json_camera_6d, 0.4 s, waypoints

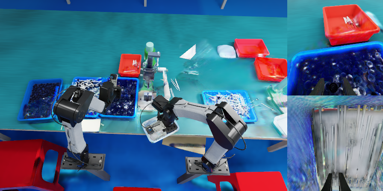R 113 185 954, -8 58 81, -46 -74 49, 12. L -166 -58 1073, 17 -49 85, 98 19 -9, 29. Camera 904, 1 -52 -85
{"right": {"position": [0.113, 0.185, 0.954], "rotation": [-0.884, 0.334, -0.328, -0.461, -0.742, 0.487], "gripper": 0.012}, "left": {"position": [-0.166, -0.058, 1.073], "rotation": [0.114, -0.849, -0.516, 0.978, 0.187, -0.091], "gripper": 0.029}}

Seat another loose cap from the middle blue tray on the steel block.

{"right": {"position": [0.113, 0.185, 0.954], "rotation": [-0.884, 0.334, -0.328, -0.461, -0.742, 0.486], "gripper": 0.011}, "left": {"position": [-0.167, -0.050, 1.081], "rotation": [0.121, -0.860, -0.496, 0.978, 0.189, -0.088], "gripper": 0.030}}
